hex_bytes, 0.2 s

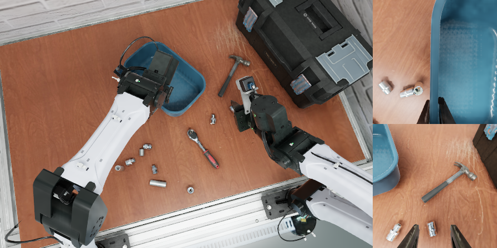R 161 677 213, -27 66 70, 92 -5 40, 41. L -106 688 229, -15 94 30, 66 -13 74, 6. Camera 768, 0 98 21, 100 0 0

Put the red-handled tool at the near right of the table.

72260E7128C257A74586B923557791833814799FFF
